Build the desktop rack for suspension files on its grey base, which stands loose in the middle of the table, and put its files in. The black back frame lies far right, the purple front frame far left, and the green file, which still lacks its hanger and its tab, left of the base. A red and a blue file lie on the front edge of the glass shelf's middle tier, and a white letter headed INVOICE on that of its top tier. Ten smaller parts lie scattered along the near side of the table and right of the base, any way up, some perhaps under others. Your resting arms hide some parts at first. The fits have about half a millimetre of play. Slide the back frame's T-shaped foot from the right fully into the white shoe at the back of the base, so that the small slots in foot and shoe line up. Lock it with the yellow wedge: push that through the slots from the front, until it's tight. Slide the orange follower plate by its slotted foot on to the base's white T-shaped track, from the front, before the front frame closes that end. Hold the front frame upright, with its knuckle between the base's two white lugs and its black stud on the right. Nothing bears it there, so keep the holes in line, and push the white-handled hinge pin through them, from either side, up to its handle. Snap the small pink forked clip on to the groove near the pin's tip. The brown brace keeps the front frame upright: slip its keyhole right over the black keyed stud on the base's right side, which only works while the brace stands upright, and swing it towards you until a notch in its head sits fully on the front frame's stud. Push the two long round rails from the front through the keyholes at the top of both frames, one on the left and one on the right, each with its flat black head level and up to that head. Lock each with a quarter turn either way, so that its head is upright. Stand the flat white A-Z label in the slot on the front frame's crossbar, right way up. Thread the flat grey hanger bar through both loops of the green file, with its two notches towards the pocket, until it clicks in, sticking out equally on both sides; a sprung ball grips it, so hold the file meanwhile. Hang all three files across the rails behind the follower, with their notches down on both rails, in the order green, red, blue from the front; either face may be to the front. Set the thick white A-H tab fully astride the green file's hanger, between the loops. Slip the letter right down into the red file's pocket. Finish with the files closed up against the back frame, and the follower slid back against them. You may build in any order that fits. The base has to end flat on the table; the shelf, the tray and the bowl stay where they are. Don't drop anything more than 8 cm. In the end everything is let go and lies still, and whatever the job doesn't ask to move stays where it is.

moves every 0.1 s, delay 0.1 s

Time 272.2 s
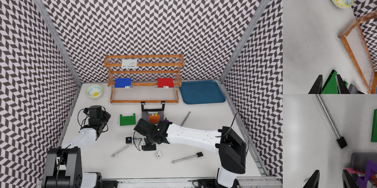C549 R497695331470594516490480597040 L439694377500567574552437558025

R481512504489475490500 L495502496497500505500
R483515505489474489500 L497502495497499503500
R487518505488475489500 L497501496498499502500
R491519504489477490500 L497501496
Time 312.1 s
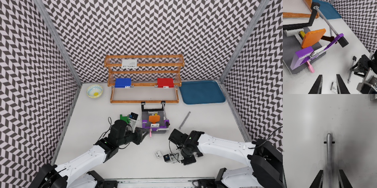C549 R551711316500600501477499597026 L503680343578543546563448442025

R504510499
R504509500
R504508499
R504507499
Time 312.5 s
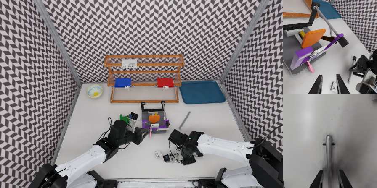C549 R550712316500600501477499597026 L503680343578543546563448442025

R504506499
R504506499
R504506499
R504505499
R503503500
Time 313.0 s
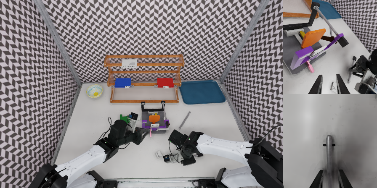C549 R551713315501600500478500597026 L503680343578543546563448442025

hold
hold
hold
hold
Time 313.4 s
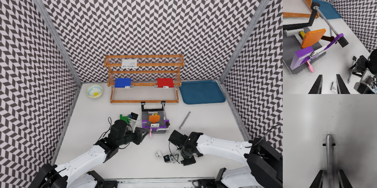C549 R551714316502600501478499598026 L503680343578543546563448442025

hold
R500500499499500500474
R500500500499500500474
R500500500499500500492
R500500499499500500494
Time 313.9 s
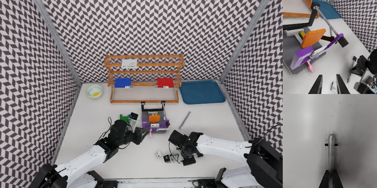C549 R551714316502600501479499598007 L503680343578543546563448442025

R500500499499499500494
R500500499499499500494
R500495500500500500494
R500489501
R500480501
R498470502
R498472503502505502494
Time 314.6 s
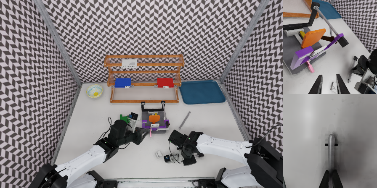C549 R552712315503600500479501598007 L503680343578543546563448442025

R500478502502510502494
R503486501501516501494
R503488503500520500494
R502487507501525501494
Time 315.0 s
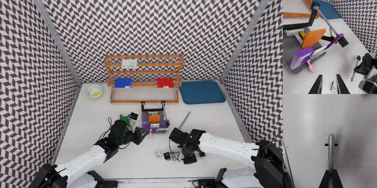C549 R552708315503600500487500599007 L503680343578543546563448442025

R502487509502527502494
R503489510502529502494
R504489510502529502494
R505489512502530502494
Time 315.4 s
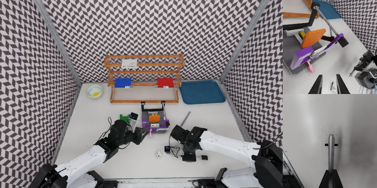C549 R554706317504600499512500599007 L503680343578543546563448442025

R505489513502529502494
R505490514502529502494
R505491514502529502494
R506493515502529502494
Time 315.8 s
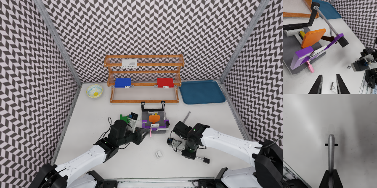C549 R556705321503600499540499592007 L503680343578543546563448442025

R507494515502529502494
R507495516502529502494
R507495517502529502494
R506496518502529503494
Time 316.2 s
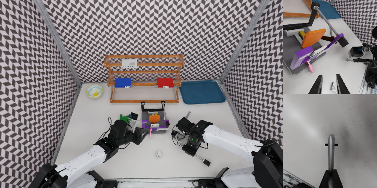C549 R560705324504600499564499577007 L503680343578543546563448442025

R506496519502529503494
R505497519503528503494
R505497520504528503494
R504497520504528503494
